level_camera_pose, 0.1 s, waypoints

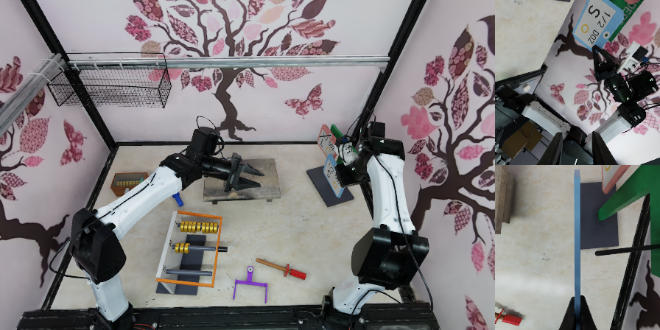R 313 656 489, -4 94 35, 97 -4 23, 4. L 31 588 439, 94 32 -8, 31 -78 55, 29. Camera 889, 0 77 64, 100 0 0
R578664372496594535597496523004 L508647360594532492531422555029

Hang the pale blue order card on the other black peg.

R580663373496593536597496523000 L508647360594532493531422555030
